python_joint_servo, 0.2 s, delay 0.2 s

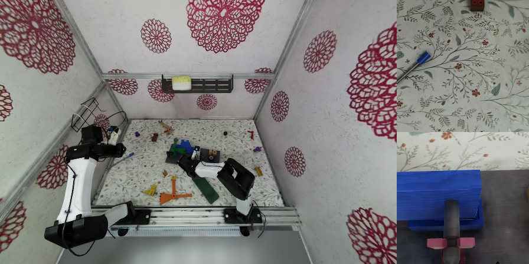R joints 54 107 59 -17 44 56, 327 -54 65, 76 -15 -63, -21 -98 -2, 43. L joints 15 66 78 -67 10 15, 275 344 271, 57 -4 -82, -7 -100 0, 24. Camera -118 -61 887, 64 -1 -77, -1 -100 0
right.servo_j([0.943, 1.859, 1.038, -0.291, 0.767, 0.982])
right.gripper.move(0.043)
left.servo_j([0.255, 1.147, 1.363, -1.171, 0.175, 0.257])
left.gripper.move(0.024)

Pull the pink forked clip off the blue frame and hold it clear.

right.servo_j([0.910, 1.930, 1.031, -0.182, 0.732, 0.930])
right.gripper.move(0.044)
left.gripper.move(0.023)
